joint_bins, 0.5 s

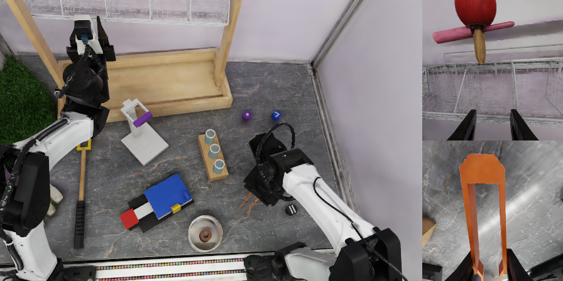R joints 17 79 51 -61 0 59, 207 -246 72, 1 0 -100, -69 -72 -1, 35. L joints -17 115 78 58 -23 13, 575 199 337, 94 13 31, 15 -99 -6, 36. Camera 5 -6 865, 42 -13 -90, -6 -99 11

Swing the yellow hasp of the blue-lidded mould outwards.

116 135 146 117 129 156 93 120 75 79 98 139 121 103
